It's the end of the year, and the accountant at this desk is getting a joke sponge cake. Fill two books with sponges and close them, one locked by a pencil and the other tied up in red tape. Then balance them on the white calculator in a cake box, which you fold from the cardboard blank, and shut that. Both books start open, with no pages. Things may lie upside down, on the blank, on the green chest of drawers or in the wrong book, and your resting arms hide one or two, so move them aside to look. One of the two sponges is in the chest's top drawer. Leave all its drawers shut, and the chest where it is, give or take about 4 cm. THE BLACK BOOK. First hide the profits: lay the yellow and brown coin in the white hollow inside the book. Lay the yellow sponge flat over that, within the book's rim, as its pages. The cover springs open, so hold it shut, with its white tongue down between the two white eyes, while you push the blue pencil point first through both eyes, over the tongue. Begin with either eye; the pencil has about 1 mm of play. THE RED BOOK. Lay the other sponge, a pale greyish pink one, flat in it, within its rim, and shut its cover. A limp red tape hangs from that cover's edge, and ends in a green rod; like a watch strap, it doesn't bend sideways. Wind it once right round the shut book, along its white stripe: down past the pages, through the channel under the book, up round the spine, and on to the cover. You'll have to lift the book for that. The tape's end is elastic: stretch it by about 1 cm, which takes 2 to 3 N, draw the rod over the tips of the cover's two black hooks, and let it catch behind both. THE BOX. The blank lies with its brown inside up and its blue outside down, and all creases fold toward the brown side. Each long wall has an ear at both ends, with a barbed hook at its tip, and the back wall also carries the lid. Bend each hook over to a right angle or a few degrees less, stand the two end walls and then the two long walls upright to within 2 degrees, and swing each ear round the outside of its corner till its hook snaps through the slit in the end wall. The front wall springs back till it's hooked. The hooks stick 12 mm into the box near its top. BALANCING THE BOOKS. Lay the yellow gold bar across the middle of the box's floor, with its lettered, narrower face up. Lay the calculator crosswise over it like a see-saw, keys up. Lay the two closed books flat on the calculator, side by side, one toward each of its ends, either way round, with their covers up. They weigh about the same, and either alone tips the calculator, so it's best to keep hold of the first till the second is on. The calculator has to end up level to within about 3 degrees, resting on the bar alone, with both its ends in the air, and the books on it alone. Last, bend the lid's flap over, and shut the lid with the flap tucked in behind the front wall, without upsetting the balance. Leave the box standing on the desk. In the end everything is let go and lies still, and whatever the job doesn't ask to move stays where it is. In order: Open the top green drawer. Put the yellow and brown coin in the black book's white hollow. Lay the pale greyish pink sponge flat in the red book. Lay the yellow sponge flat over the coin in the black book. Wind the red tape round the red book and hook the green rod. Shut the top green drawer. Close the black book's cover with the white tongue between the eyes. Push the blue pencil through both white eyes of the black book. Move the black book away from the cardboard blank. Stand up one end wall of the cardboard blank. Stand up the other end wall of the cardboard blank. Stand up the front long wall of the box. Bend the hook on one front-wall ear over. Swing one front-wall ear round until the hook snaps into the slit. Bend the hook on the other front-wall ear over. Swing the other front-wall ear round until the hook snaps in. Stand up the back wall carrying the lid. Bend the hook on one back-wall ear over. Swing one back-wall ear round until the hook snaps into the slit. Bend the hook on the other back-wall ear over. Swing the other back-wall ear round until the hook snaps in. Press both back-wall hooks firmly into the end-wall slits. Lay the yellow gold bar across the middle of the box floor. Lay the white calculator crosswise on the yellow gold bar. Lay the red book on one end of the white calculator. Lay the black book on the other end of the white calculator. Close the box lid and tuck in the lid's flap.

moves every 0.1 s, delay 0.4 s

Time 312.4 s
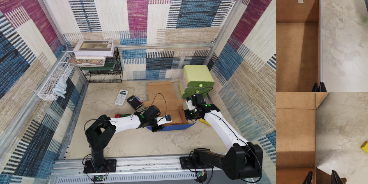C551 R586694349503594534600494507028 L542704332571570504507498400003

R497492510506501503500
R497492509506501503500
R497492509505501503500
R497492508505501503500
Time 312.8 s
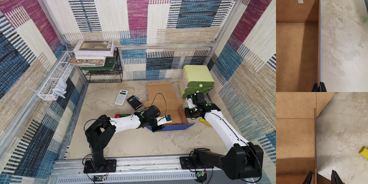C551 R585691352502592540600495505028 L542704332571570504507498400003

R497492508505501502500
R497493508505500502500
R497493508505500502500
R497493508505500502500
R497493508505500502500
R497493508505500502500
R497493508505500502500
R497493507504500502500
R498494505504500502500
R498496503
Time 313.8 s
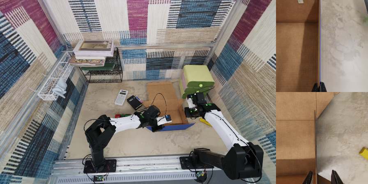C551 R585691353502591540600496504028 L541704332571571504507498400003

R499497501
R500497500
R500498500
hold
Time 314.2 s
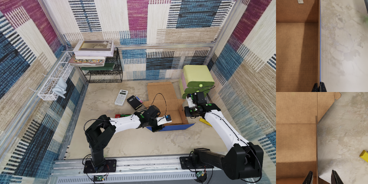C551 R585690355501590543600497504028 L541704332571571504507498400003

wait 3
R503499496498505502500
R506499493496509503500
R510500488493516504500
R514502483490521506500
R519506477487527506500
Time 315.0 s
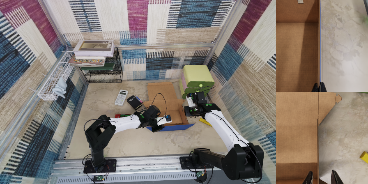C551 R585689355500590544600498504028 L542704332571570503507498400003

R522509472485532506500
R521511469483534506500
R522512468483536505500
R522511467483537504500
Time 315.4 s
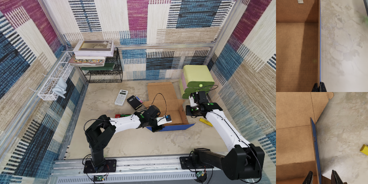C551 R587688353502591541599503490028 L542704332571570503507498400003

R523510466483537502500
R520508468485534501500
R518507471486530500500
R514507475488523499500
